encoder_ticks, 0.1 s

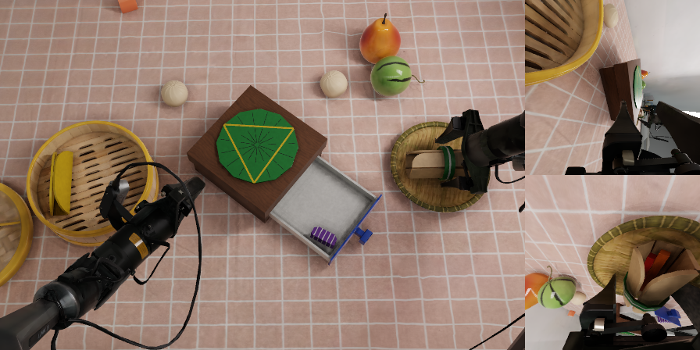R joints -17 116 -75 31 57 55, 391 -328 39, 14 40 -91, -99 3 -14, 77. L joints -17 87 -24 30 -37 -92, 328 125 113, 71 -54 -45, 20 -45 87, 50. Camera 16 7 941, 38 0 -93, -5 -100 -2
1856,3370,1189,2397,2696,2673,77,1849,3043,1774,2392,1632,999,50

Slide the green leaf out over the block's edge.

1856,3353,1177,2388,2718,2688,78,1849,3043,1774,2392,1632,999,50
